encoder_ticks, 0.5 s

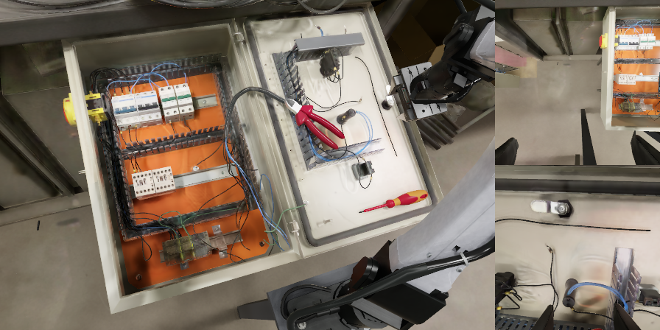R joints -43 121 73 -28 -4 48, 324 -510 -18, 24 -12 -96, -97 -2 -24, 47. L joints 12 78 99 -84 6 12, 278 275 318, 47 1 -88, -2 -100 -2, 92. Camera 56 1 549, 34 -25 -91, -30 -94 15
1562,3428,2880,1735,2003,2589,47,2186,2932,3173,1094,2111,2188,92

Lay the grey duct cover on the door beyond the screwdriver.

1674,3497,3005,1715,2097,2717,48,2186,2932,3173,1094,2111,2188,92
